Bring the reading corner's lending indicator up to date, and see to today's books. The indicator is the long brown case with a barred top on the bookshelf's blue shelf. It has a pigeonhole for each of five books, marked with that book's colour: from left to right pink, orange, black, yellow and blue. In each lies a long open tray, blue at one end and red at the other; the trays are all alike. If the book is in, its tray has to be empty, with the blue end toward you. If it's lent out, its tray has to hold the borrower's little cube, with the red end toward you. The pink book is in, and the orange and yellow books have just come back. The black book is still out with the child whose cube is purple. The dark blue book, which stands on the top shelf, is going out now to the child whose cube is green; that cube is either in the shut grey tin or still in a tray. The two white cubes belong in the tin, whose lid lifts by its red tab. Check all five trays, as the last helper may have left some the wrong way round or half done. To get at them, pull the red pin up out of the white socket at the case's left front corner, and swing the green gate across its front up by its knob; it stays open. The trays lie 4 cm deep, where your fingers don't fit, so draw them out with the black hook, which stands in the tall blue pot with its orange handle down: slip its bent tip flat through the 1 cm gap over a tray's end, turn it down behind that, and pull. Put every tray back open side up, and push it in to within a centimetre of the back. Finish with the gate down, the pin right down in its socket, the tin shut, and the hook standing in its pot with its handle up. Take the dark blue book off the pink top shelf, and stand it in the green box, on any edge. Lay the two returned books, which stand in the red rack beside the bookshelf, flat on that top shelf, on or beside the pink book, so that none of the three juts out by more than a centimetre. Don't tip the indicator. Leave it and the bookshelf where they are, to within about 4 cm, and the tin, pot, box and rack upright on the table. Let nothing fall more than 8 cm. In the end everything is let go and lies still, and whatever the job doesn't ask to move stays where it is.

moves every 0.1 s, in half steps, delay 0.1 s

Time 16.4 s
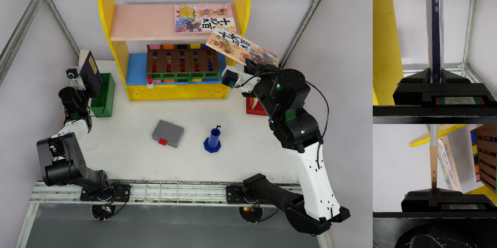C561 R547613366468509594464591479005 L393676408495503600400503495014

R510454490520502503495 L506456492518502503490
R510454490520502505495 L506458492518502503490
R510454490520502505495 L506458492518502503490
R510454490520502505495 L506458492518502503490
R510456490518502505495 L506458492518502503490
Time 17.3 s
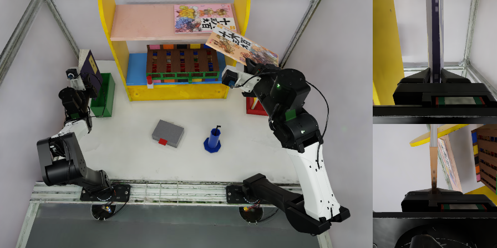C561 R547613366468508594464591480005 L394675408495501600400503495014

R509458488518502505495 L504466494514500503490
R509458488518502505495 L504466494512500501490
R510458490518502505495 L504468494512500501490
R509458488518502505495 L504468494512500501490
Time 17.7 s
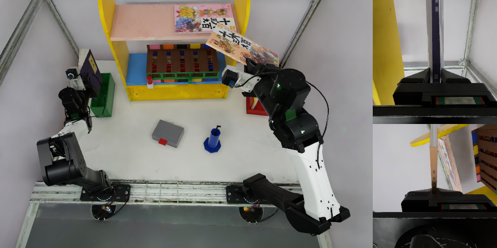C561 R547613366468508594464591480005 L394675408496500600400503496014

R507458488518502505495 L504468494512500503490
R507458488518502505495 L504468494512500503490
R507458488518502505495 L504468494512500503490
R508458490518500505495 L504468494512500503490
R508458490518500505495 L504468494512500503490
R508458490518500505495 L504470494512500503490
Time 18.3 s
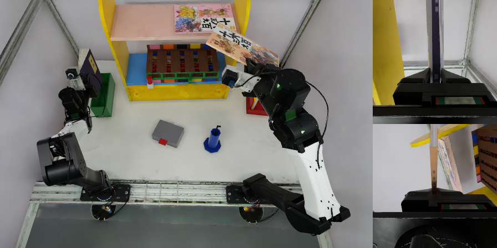C561 R547613366469508595464591480005 L394675408496500600400503496014

R507458488518500505495 L504474496510500502490
R507458488518500505495 L502482498506500502490
R507458488518500505495 L502490498
R507458488518500505495 L502492498
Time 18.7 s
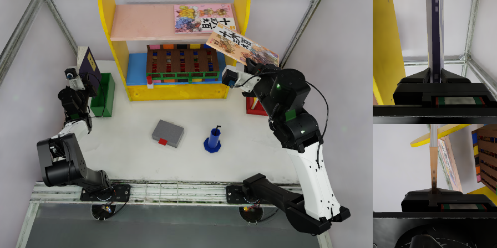C561 R547613366469508595464591480005 L394672407496495600400502496014

R507458488518500505495 L502492498
R507460488516500503495 L502492498
R506468490514500503495 L502494498
R504478494510500502495 L502494500
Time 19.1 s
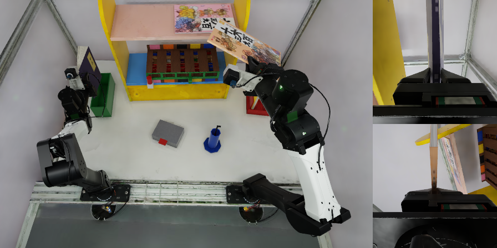C561 R547611365469504595463591484005 L394672407496495600400502496014

R500488498 L502496500
R500494500
R500496500
hold
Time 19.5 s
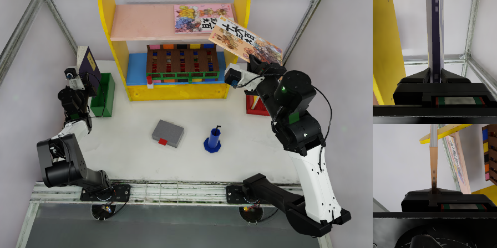C561 R548608364469501595462592487005 L394671407496495600400502496014

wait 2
R475502519504492496495 L498520506500502498490
R452506536504482492495 L497542514498506494490
R444512541504480492495 L497550516498506494490
R432520553501476488495 L499568518494506492490
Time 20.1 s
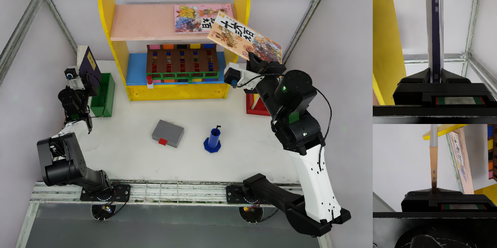C561 R546606365466497594463592489005 L394672408497493600400503497014

R425526558501474486495 L497572512494506494490
R417522558503470486495 L497568512498506494490
R434516541504476490495 L496550508
R436508539505476488495 L498550506
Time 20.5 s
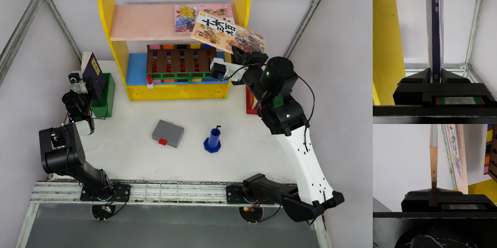C561 R537610374457501590470594485005 L394681409498497600400505499014

R434498539509474488495 L500552502
R424496552511472485495 L498564502
R440494537510478490495 L498556500
R456498544513480487495 L500548500
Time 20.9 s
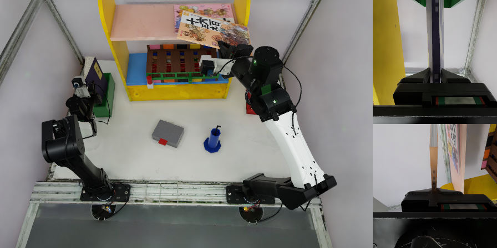C561 R527613384446503584479596483005 L394691410499497600400506499014

R470496551517482485495 L500538500
R473492569521480483495 L498546500
R486506583519484483495 L500556500
R494518582517486481495 L500552498
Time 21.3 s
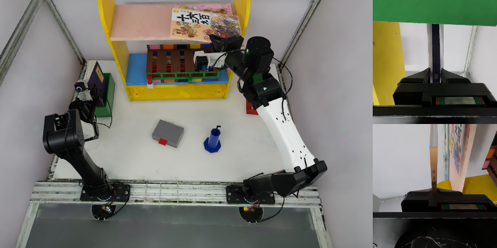C561 R522614394440503580488598488005 L393696410499496600400506499014

R499522574517488483495 L500540498
R499524568517488487495 L500532498
R497530562516490491495 L500532498
R494522544512492495495 L500532496
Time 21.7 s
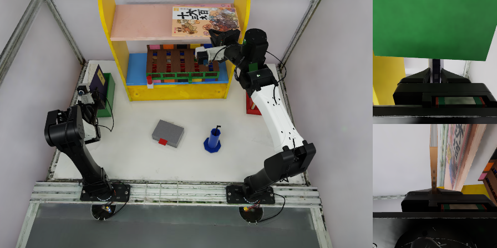C561 R523620407437503578496600493005 L393701410499496600400506499014

R492536540508494496495 L500528496
R490556545502496498495 L500524496
R492572540 L500522498496502498540
R496582536 L500524498494502498540
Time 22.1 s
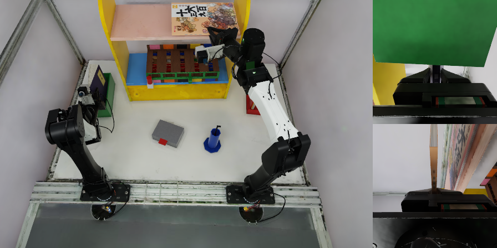C561 R522623413436500576498600498005 L394701410499494600400505500019

R497572522 L500528498492500498531
R499552514 L498540498486500497500
R498528508 L498546500484500495500
R500518506 L498548500484500495500
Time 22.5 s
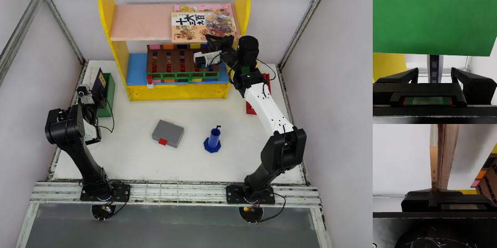C561 R522633416435502576498600496005 L394698410500489599400504500055

R500514506500498500540 L499538474482500495500
R500518506498498498540 L498528450482500495500
R500524506494498498540 L499516426482500495500
R498538506488500497540 L502500420486502497500
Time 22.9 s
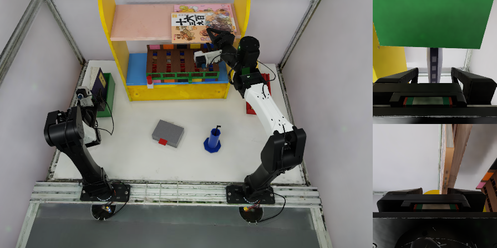C561 R522630416435496576497600502046 L394698405499490599400504500055

R498542506486500497534 L506514446484502495500
R500544508484500497515 L524518463486504497524
R498546508484500497500 L543516474488506497524
R498548508484500497500 L547516476488504497513
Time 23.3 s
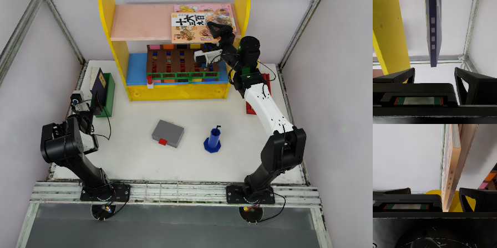C561 R522629416435495576497600504083 L395689395500484599400502500072

R512548491484500497500 L555500485494502498500
R525548475484500497500 L552498496496498498500
R536548458482500497500 L554500502494496500500
R528536465484500497500 L530516503490494500500
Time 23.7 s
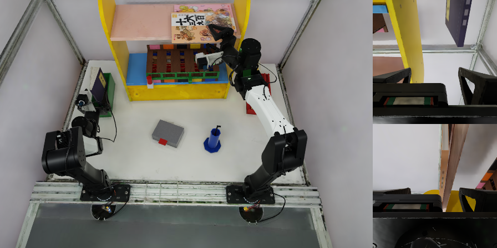C561 R524631414435496576497600503083 L406681392506476597400500506079

R530534461484500501460 L526512507488492501500
R536552462478502503460 L533508513486492501500
R548570460472506503473 L549494514488492503500
R535560472474504505493 L533502517488492503500
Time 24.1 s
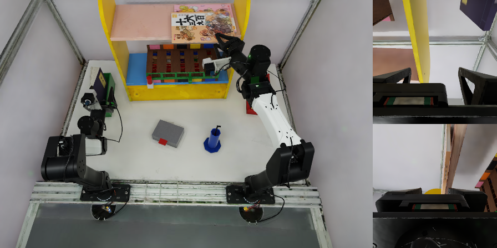C561 R530630407437495577496600504043 L414675391507470595400500508079

R529560487472508509500 L525502523486490503500
R526572501467510516500 L527504527482490503500
R535586510461516520500 L545488528484492505500
R531574511465514516500 L533498524484492505500
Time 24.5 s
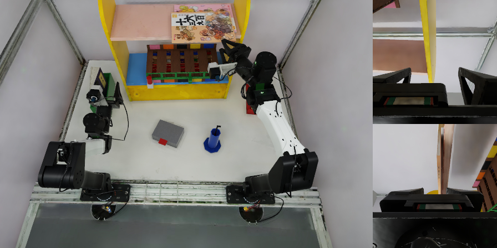C561 R535633404439495579492600500038 L422667391508465593400500508079

R535566510467518518500 L531506527482490505500
R536564508467520520500 L539512528478490505500
R542574508465522522500 L555498527480492505500
R534568508469518517500 L539502524482494507500
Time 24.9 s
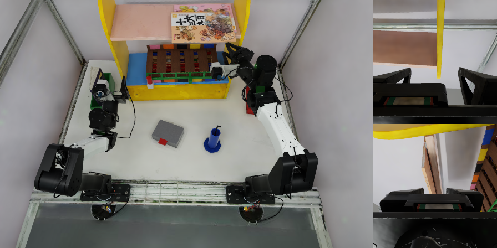C561 R539637405445497584484598492038 L430660392508462592400500509079

R537570510467518518500 L537506522482492507500
R538568508467520520500 L545510522480490507500
R542576508465522524500 L567500521482494507500
R534572506467518520500 L549510522482494509500
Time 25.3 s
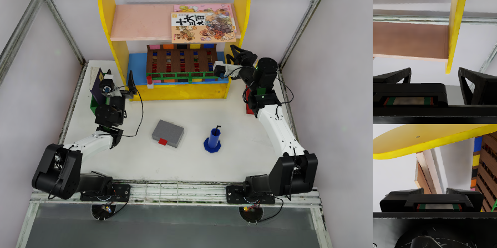C561 R544641406452499588475596487038 L438653392508460591400502510079

R534572506467520520500 L545518524482490509500
R538572506465522522500 L555524525480490509500
R542580506461524524500 L573518525480494509500
R550592506457528528500 L565516521482494511500
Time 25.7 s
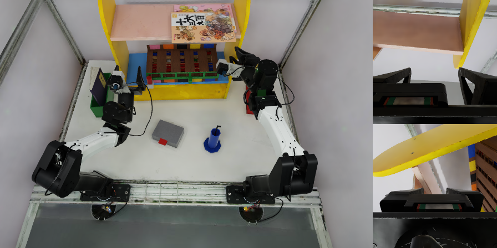C561 R549644407459501591465592483038 L447647391507457590401505510079

R556600505451530530500 L549522522482492511500
R560606505450534534500 L539534524481490513500
R560608505448536536500 L537536524481492513500
R558610505448536538500 L531536523483494515500
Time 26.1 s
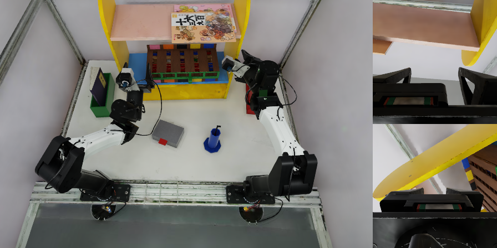C561 R556649409470507595450584479038 L455643391506456590401507510079

R556612505446536539500 L525534521483494515500
R542600504453526528500 L521536521483494515500
R538596504455524526500 L519536521483496515500
R534584502459524524500 L519538523483496515500
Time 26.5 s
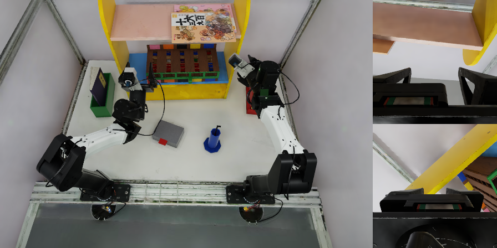C561 R562656409481516597436573476038 L456643391505456590401507509079

R534576500461524524500 L519540523483496515500
R526570499467518520500 L521540523483498515500
R524570497467516518500 L521540523483498515500
R522568497469516515500 L519540521483498515500
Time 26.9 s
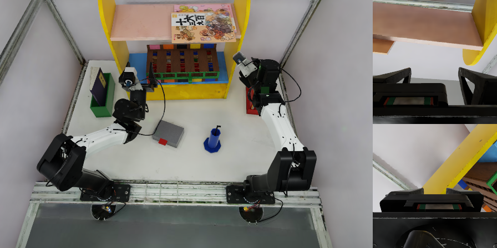C561 R566660410487523597427564475038 L457643391505456590401508509079

R522566499469516515500 L519540521483498515500
R522566497469516515500 L519540521483498515500
R522566497469514515500 L519540523483498515500
R522566495469514513500 L519540523483498515500
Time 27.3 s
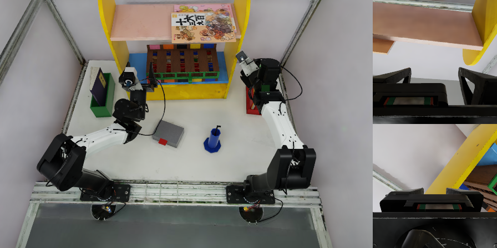C561 R569663411491527596422558476038 L457643391505456590401508509079

R516562493470510511500 L517538521485498515500
R510558494474508507500 L515536517485498515500
R506554492476506505500 L513536517485498515500
R506552492478506505500 L513534517485498513500
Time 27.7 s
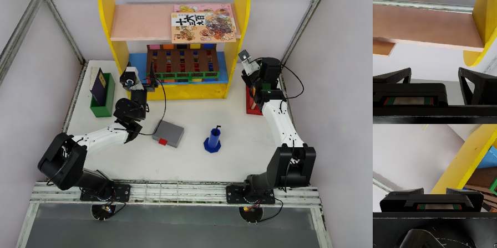C561 R571664411493531595419554477038 L457643391505457590401507509079

R506552492478504505500 L513534517485498513500
R504550494478504503500 L513534517485498513500
R504550494478504503500 L513534517487498513500
R504550494478504503500 L513534515487498513500
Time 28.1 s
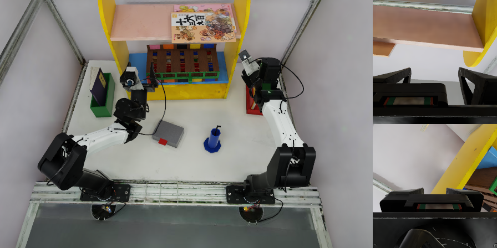C561 R571665411494531595418553477038 L457643391505458590401507508079

R504550492480504503500 L513532515487498513500
R504550492480504503500 L513532515487498513500
R504550492480504503500 L513532515487498513500
R504550492480504503500 L513532515487498513500
R504550492480502503500 L513532515487498513500
R502548494480502503500 L513530515486498511500
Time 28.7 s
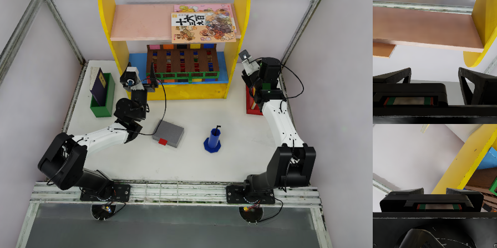C561 R571665411494532595418553477038 L458644392505458591400505508079

R502540494484502503500 L509524512488500509500
R502532494486502503500 L506514508492500506500
R502524494488502501500 L502508504
R502524494490500500500 L502504502
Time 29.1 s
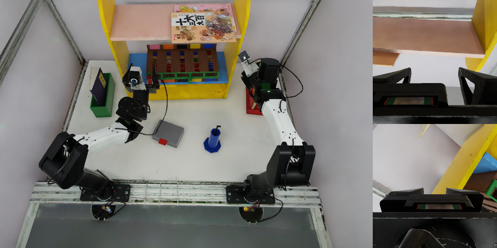C561 R571668411494535593418551476038 L459647393506463593400502507079

R502522496490500500500
R500520496492500500500
R502520496492500500500
R502520496492500500500
R502520496492500500500
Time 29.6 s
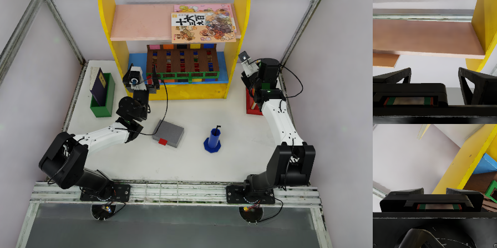C561 R571668411495536593417551476038 L459647394506464593400501507079

R502520496490500500500
R502520496490500500500
R502518496492500500500
R502514496494500500500
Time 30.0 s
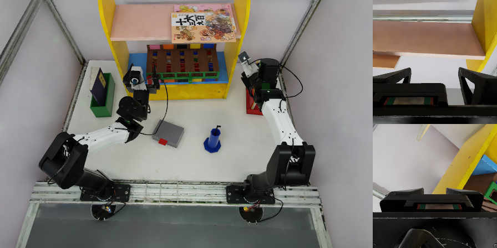C561 R571669411495537593417551475038 L459648394507464593400501507079

R502512498
R502512498
R502512498
R502512498
R502512498
R500512498
R500510498
R500506498
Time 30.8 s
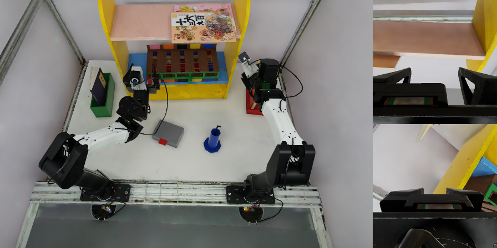C561 R572670411495538592417550475038 L459648394507464593400501507079

R500504498
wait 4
R512514501490510508500
R526526505481520519500
R536534506475528527500
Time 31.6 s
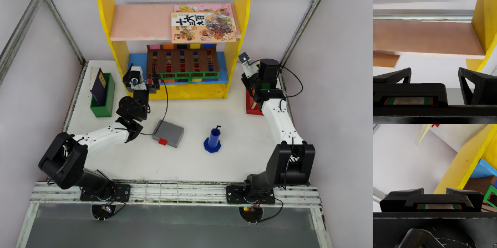C561 R572671411495541591416548474038 L459647394506464593400501507079

R542536504473532531500
R540540500472534533500
R538540500470534533500
R538540500470534533500
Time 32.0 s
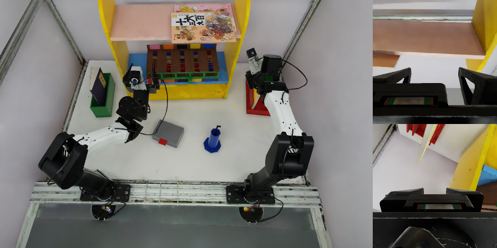C561 R578676413501551586408534481038 L459647394506464593400501507079

R538542498470534533500
R536544494468534534500
R534544494468534536500
R532546495468532536500
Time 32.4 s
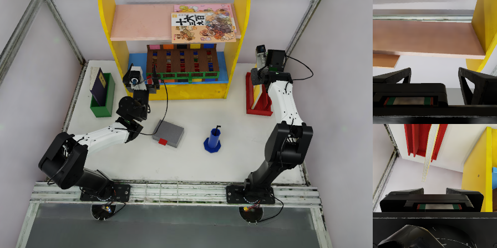C561 R586682415507564576401515496038 L459647394506464593400501507079

R528546495468530534500
R516538491475522525500
R502536494483512519500
R494532496489506513500
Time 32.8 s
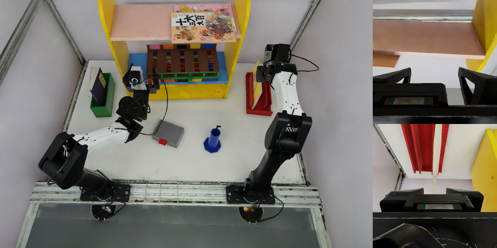C561 R591687416508574566401502510038 L459647394506464593400501507079

R494528506492504510500
R498524510494502506500
R498520510496502506500
R500516510
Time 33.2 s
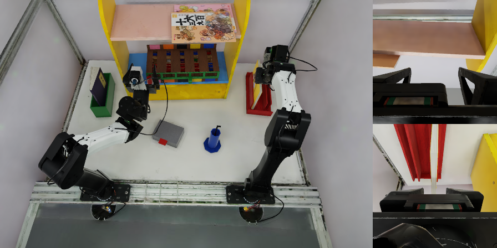C561 R591692416507577563401499513038 L459647394506464593400501507079

R499514512
R499514514498500504500
R499510514
R499504512
